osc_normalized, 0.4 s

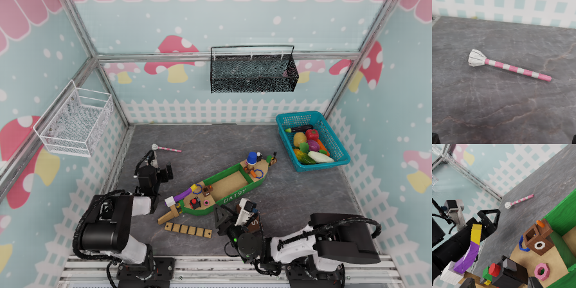R 169 35 164, 86 50 -7, 28 -58 -76, 37. L 392 310 100, 92 7 -38, 10 -99 4, 93. Camera -118 47 886, 63 0 -78, 0 -100 0

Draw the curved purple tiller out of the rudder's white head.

[-0.062, 0.120, -0.003, 0.102, 0.022, 0.041, 0.21, 0.000, 0.000, 0.000, 0.000, 0.000, 0.000, -1.00]
